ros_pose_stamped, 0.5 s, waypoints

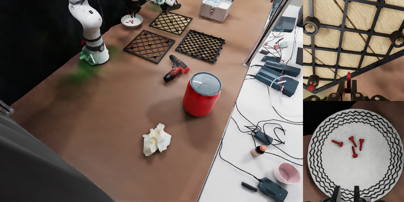R -12 -48 115, -26 16 -95, 53 85 0, 21. L 168 173 108, -47 22 -85, -49 -87 5, 11. Camera 852 -1149 859, -30 48 -83, 85 52 0
right_pose: {position: {x: -0.0124, y: -0.0480, z: 0.1151}, orientation: {x: -0.275, y: -0.949, z: -0.041, w: 0.150}}
right_gripper: {position: 0.0210}
left_pose: {position: {x: 0.1685, y: 0.1728, z: 0.1076}, orientation: {x: -0.929, y: 0.252, z: 0.266, w: 0.044}}
left_gripper: {position: 0.0110}

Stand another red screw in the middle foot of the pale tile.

right_pose: {position: {x: -0.0420, y: -0.0067, z: 0.0713}, orientation: {x: -0.136, y: -0.970, z: -0.030, w: 0.200}}
right_gripper: {position: 0.0221}
left_pose: {position: {x: 0.2502, y: 0.1950, z: 0.0757}, orientation: {x: -0.860, y: 0.108, z: 0.495, w: 0.059}}
left_gripper: {position: 0.0000}
